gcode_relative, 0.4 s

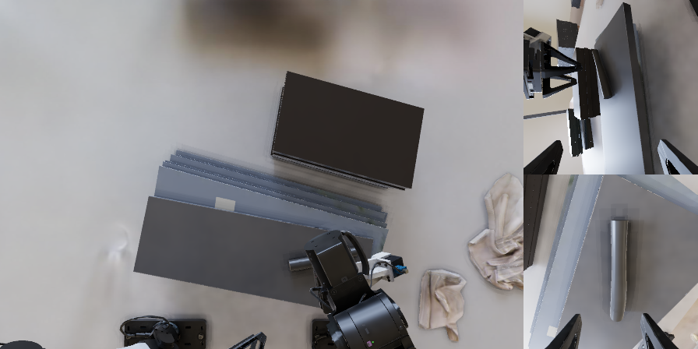R 214 -129 198, 8 2 -100, -98 -20 -8, 55. L 72 6 201, 64 -63 -44, -42 19 -89, 89. Camera 364 -6 849, 4 0 -100, 0 -100 0

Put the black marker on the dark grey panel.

T1 G91 G1 X-5.4 Y-15.3 Z28.5 A-1.0 B-4.3 C0.1 S55.4
T2 G91 G1 X0.0 Y0.0 Z0.0 A0.0 B0.0 C0.0 S89.4
